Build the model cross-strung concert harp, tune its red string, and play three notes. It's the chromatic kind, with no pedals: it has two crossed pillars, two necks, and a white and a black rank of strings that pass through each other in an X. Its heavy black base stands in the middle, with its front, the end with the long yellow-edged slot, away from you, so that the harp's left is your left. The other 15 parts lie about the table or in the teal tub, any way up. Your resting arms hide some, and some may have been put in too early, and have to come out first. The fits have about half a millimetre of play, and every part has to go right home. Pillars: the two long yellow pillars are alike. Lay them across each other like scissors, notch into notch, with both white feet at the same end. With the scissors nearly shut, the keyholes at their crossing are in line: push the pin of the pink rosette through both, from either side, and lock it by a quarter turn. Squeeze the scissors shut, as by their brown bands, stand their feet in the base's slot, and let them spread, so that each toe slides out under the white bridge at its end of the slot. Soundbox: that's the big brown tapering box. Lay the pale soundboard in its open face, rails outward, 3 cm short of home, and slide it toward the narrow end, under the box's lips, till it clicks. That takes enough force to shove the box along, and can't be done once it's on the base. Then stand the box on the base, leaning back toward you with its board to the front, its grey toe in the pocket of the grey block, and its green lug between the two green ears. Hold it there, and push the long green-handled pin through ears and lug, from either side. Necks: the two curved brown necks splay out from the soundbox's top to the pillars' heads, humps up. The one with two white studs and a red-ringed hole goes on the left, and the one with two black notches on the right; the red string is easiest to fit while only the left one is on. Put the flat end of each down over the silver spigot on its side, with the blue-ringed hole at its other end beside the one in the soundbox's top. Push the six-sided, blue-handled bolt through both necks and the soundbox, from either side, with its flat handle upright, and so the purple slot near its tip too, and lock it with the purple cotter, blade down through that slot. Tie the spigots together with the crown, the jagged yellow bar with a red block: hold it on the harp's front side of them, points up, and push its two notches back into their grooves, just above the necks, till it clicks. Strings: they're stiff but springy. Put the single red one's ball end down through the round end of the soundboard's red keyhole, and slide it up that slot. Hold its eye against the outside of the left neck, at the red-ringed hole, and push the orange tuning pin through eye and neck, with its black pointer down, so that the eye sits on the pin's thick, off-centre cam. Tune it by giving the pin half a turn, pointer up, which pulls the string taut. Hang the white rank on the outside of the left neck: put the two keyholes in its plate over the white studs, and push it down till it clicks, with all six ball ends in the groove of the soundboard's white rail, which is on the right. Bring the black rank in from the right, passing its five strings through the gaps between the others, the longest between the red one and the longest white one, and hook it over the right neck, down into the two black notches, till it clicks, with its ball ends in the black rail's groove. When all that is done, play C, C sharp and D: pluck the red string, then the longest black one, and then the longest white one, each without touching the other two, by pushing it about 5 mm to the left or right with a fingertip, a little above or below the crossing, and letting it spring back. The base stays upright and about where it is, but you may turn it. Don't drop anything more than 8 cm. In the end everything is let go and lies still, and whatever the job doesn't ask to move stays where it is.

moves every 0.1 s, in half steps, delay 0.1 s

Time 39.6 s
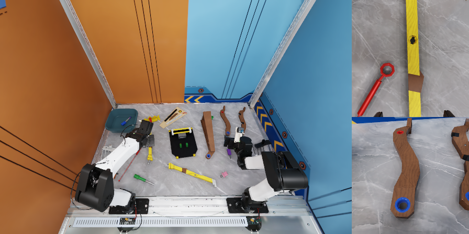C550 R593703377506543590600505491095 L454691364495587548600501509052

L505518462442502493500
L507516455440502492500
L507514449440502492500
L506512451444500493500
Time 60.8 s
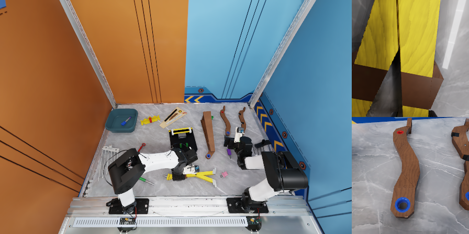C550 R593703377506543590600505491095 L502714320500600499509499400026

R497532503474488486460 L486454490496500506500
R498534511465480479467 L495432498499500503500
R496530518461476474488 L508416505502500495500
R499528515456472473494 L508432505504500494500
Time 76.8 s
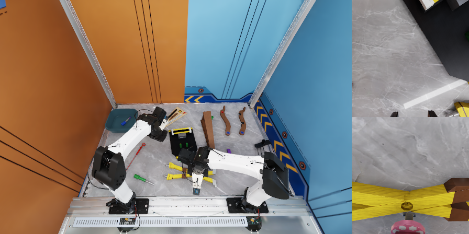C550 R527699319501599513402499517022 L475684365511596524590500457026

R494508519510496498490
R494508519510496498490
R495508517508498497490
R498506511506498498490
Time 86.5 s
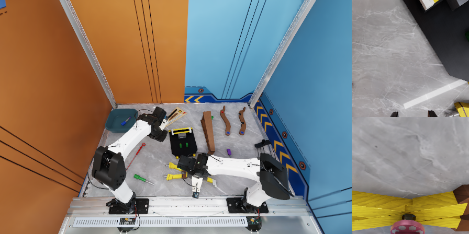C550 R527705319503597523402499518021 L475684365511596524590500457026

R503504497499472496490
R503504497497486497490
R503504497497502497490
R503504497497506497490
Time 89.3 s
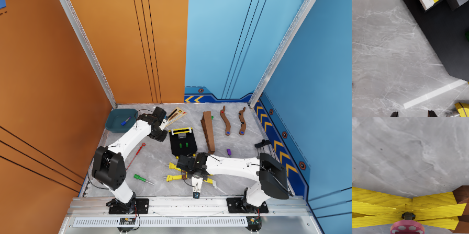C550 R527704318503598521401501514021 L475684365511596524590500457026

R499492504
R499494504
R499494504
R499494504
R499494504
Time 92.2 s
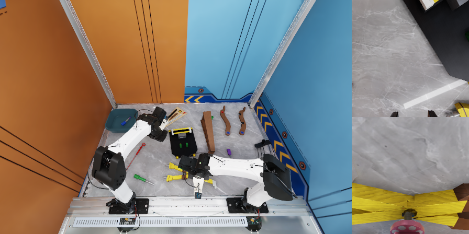C550 R528704318501597523401499511021 L475684365511596524590500457026

R496510499
R495514498
R497514497
R497512499
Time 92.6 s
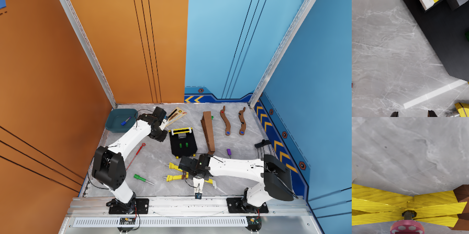C550 R528704318501597523401498510021 L475684365511596524590500457026

R497512499
R497512499
R497512499
R497512499
R497512499
R497512499
R497512499
R497512499
R497512499
R497512499
R497512499
R499508498497510499490
R501504497497518499490
R501504497497508499490
R503504497499494498490
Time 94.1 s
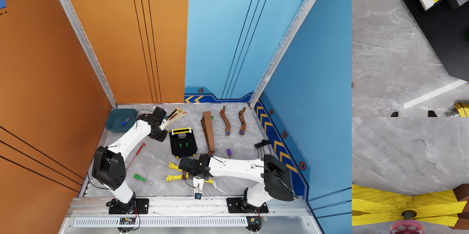C550 R528704318501597524401498512021 L475684365511596524590500457026

R503504497499482496490
R503504497499476498490
R503504497497490499490
R501504497497506499490
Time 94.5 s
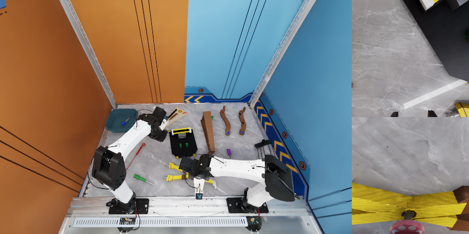C550 R528704318499597524400498506021 L475684365511596524590500457026

R501504496497510497490
R501504496497508497490
R501504497497506497490
R501504497497506497490
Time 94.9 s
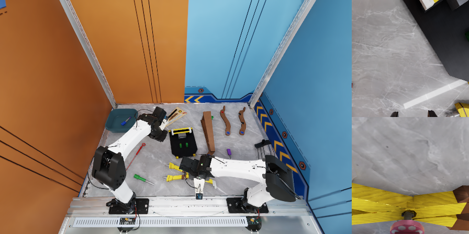C550 R528704318499597524400497507021 L475684365511596524590500457026

R501504497497504497490
R501504497497504497490
R501504497
R501504497
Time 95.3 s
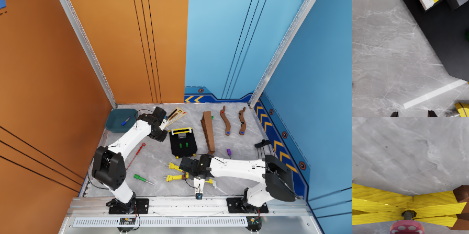C550 R528704318499597524400497508021 L475684365511596524590500457026

R501504497
R501504497
R501504497
R501504497
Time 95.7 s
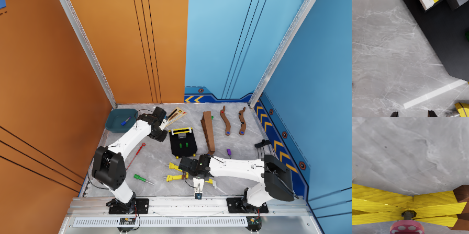C550 R528704318500597524400498509021 L475684365511596524590500457026

R501504497
R501498497
R503492497
R502492499
R499492503497500499490
R499492503
R498492501
R497492499
R497492499
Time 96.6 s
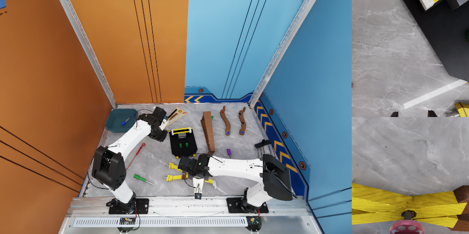C550 R527704318501597523400499509021 L475684365511596524590500457026

R498492501
R498492501
R498494501
R499494503
R499494504
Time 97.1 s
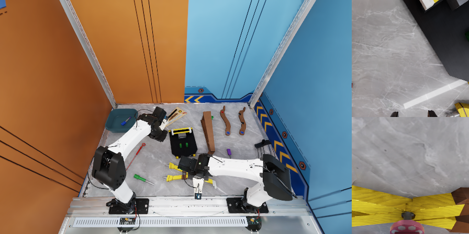C550 R527704317501598522400499509021 L475684365511596524590500457026

R500494506
R500494506
R500494506
R499496504
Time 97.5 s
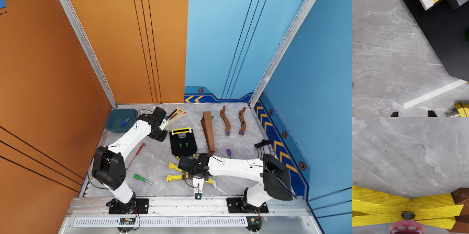C550 R527704317501598521400499509021 L475684365511596524590500457026

R499496504
R499496504
R499496504
R501498502
R501498502
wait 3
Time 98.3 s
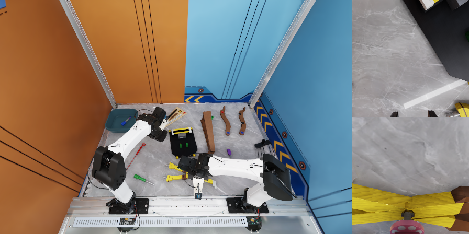C550 R527703318501598522400499509021 L475684365511596524590500457026

hold
R496504501501502504490
R495508504
R497514503
R503518501
R504518501
R506516500
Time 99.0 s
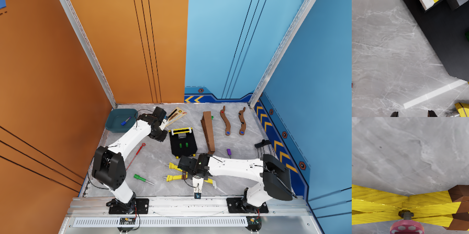C550 R526704318500597523400497509021 L475684365511596524590500457026

R508514497
R508514497
R508514497
R508514499
R508514497
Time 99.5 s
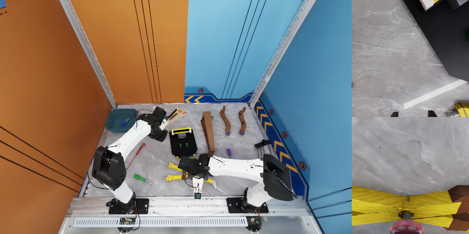C550 R526704318499597523400497509021 L475684365511596524590500457026

R508514497
R508514497
R506514498
R506514498
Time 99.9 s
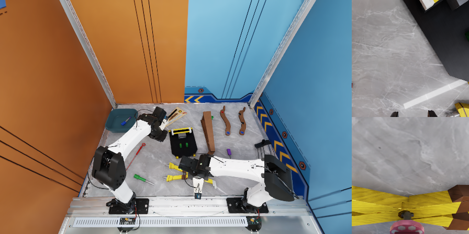C550 R527704318498597523400496509021 L475684365511596524590500457026

R508514497
R506514498
R504508499499510498490
R501504497497518499490
R503504497497506499490
R503504497499492498490
R501504497499480498490
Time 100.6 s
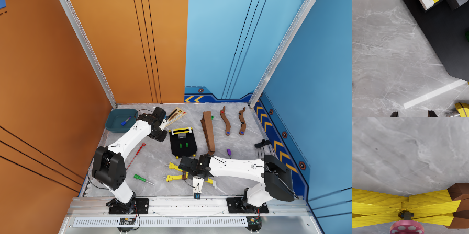C550 R527704318498597523401495513021 L475684365511596524590500457026

R503504497499474496490
R503504497499488496490
R501504497497504497490
R503504497497508497490
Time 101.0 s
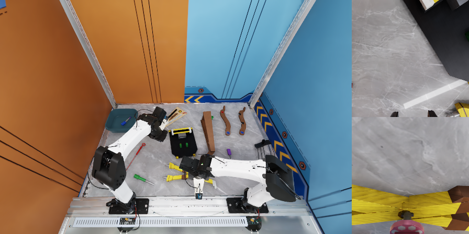C550 R527704318497597524400495506021 L475684365511596524590500457026

R501504497497506497490
R501504497
R499504498
R499504498
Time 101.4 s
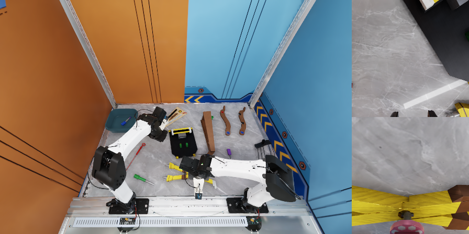C550 R527704318497597524400495507021 L475684365511596524590500457026

R499504498
R499504498
R499504498
R499504498
R499504498
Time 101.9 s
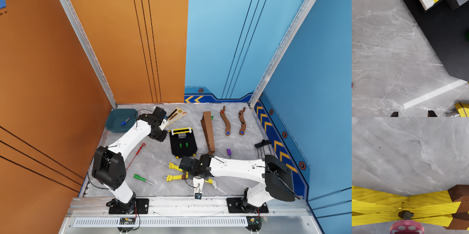C550 R527704318498597524400495508021 L475684365511596524590500457026

R499504498
R499504498
hold
R499502498
R499498498
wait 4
R501504497500508500490
R501508497497518499490
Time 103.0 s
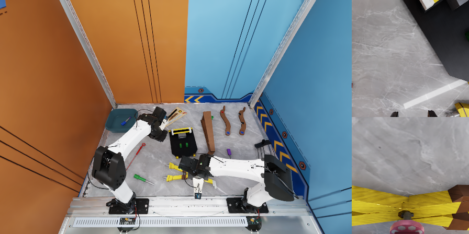C550 R527704318498597523400496509021 L475684365511596524590500457026

R503510497497506499490
R504510494497490499490
R507512495499488498490
R507512495499492498490
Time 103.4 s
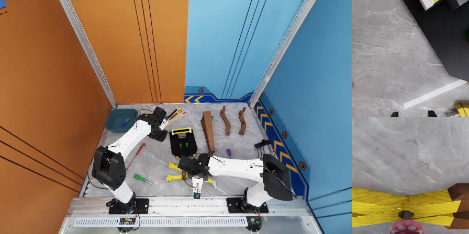C550 R527704318499597523401496512021 L475684365511596524590500457026

R507512495
R507512495
R507512495
R507512495
R507512495
R507512495
R507512495
R507512495
R507512495
R507512495
R507512495
R507512495
R507512495
R507510495499484498490
R507510495497472499490
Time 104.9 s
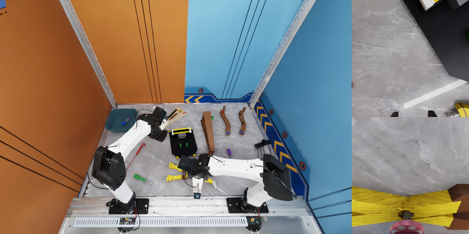C550 R526704318499597523401497511021 L475684365511596524590500457026

R505510496497480499490
R504510494497492499490
R502510495497512499490
R502512495498524501490
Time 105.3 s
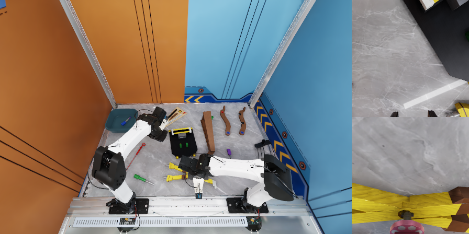C550 R526704318498597523400497505021 L475684365511596524590500457026

R502512495497516499490
R505512496497502499490
R505512496
R504512494499494498490
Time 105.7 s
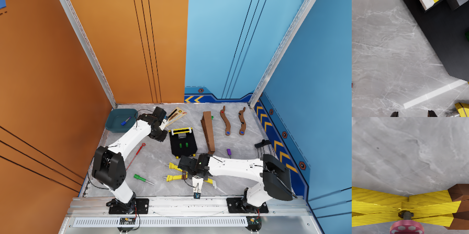C550 R526704318499597523401497512021 L475684365511596524590500457026

R502512495
R504512494
R505512496
R505512496
R505512496
R504512494
R504512494
R504512494
R505512496
R505512496
R504512494
R505512496497482499490
R505510496497470499490
R505510496497470499490
R505510496497478499490
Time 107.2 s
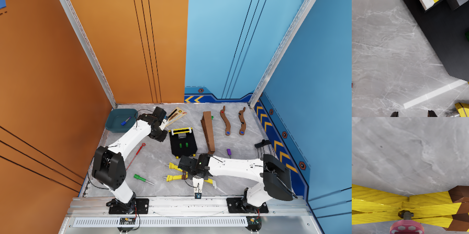C550 R526704318499597523400497505021 L475684365511596524590500457026

R504512494498498501490
R504512494498514501490
R502512495498526501490
R502512495498532501490
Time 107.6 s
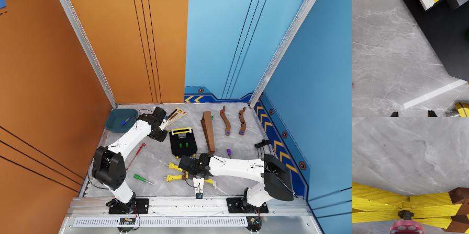C550 R526704318498597523400497504021 L475684365511596524590500457026

R503512497497516499490
R505512496497498499490
R505512496499492498490
R504512494499492498490
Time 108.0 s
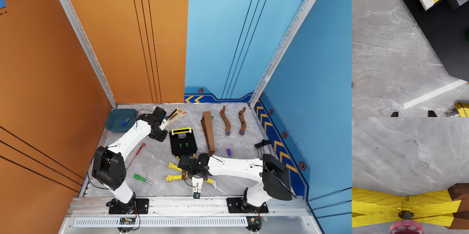C550 R526704318500598522401497513021 L475684365511596524590500457026

R504512494499492498490
R505512496499494498490
R505512496499494498490
R504512494499494498490
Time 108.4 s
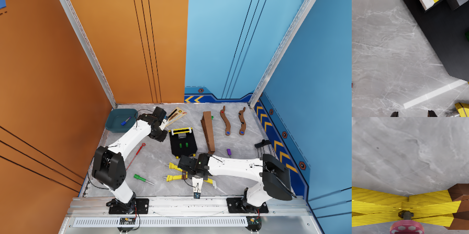C550 R526704318500598522401497512021 L475684365511596524590500457026

R504512494499494498490
R504512494499494498490
R505512496
R505512496499494498490
R505512496499494498490
R504512494499494498490
R504512494
R504512494499480498490
R505510496501468497490
R505510496501470497490
R504510494499478498490
R504510494499500498490
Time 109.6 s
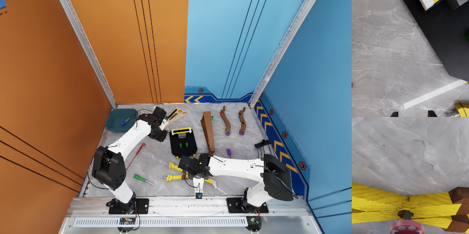C550 R526704318499597523400498503021 L475684365511596524590500457026

R502512495498516501490
R502512495496528501490
R503512497496534499490
R503512497497516499490
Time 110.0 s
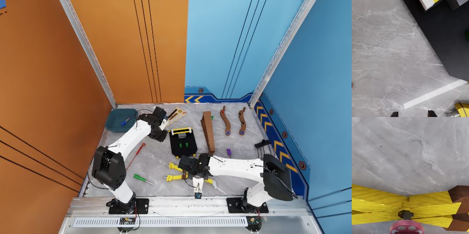C550 R526704318499597522400497509021 L475684365511596524590500457026

R503512497497496499490
R505512496499488498490
R505512496499490498490
R505512496498492501490
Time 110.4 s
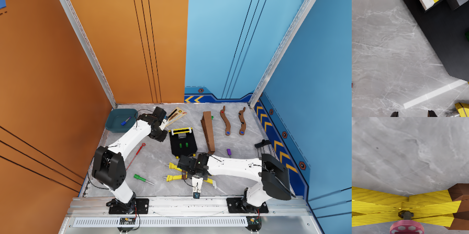C550 R526704318501598522401498512021 L475684365511596524590500457026

R505512496498494501490
R505512496498494501490
R505512496
R504512494
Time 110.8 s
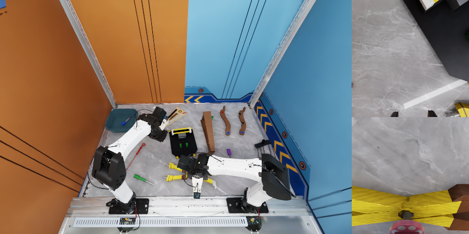C550 R526704318500598522401498511021 L475684365511596524590500457026

R505512496
R505512496
R505512496
R505512496
R505512496
R505512496
R504512494499482498490
R504510494501470497490
R504510494503468497490
R504510494503472497490
R504510494501490497490
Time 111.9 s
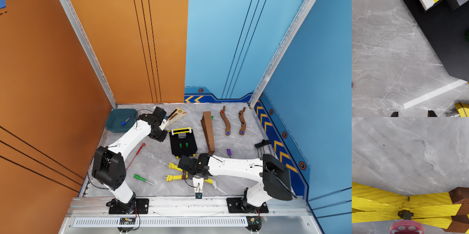C550 R526704318499597522400499503021 L475684365511596524590500457026

R505510496499506498490
R503512497498522501490
R503512497496532501490
R501512497496532499490
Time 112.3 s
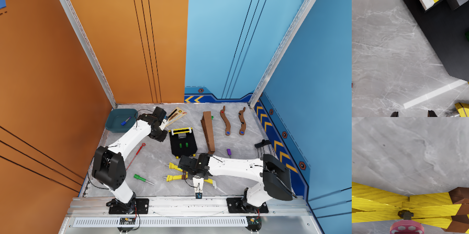C550 R526704318499597522400498506021 L475684365511596524590500457026

R503512497496526499490
R503512497497506499490
R505512496499488498490
R505512496499484498490
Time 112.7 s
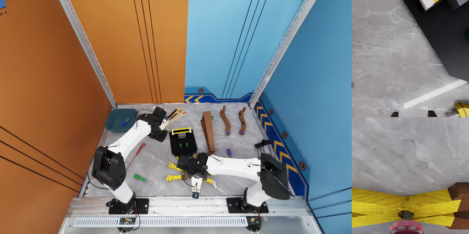C550 R526704318502598522401498516021 L475684365511596524590500457026

R505512496499486498490
R505512496498490501490
R505512496498492501490
R505512496498494501490
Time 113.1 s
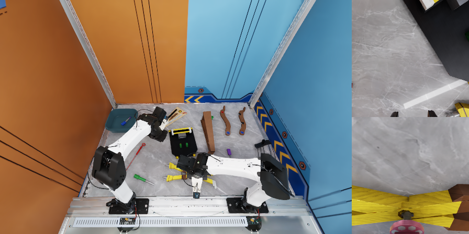C550 R526704318502598522401499512021 L475684365511596524590500457026

R505512496
R505512496
R505512496
R505512496
R505512496
R505512496
R505512496
R505512496
R505508496
R505502496499498498490
R503498497500500500490
R502494499
R500494500503500503490
R500494500504500505490
R501494497504500505490
R505496496505498507490
R505496496504498505490
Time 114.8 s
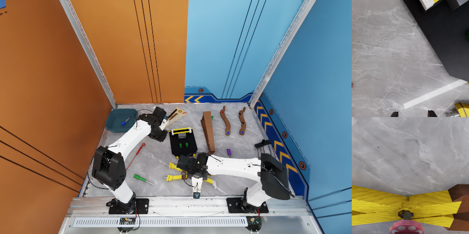C550 R526704318501598522401499512021 L475684365511596524590500457026

R505496496
R504496499
R504496499
R504496499
R504496499
R504496499
